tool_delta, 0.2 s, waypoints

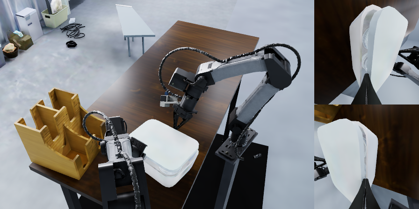R 73 824 821, -41 84 -35, 53 54 66, 2. L -49 821 670, 40 77 50, 46 -64 61, 0. Camera 939, 0 65 76, 100 0 0

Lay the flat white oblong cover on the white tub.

R505478504513506495501 L506502501493502504500
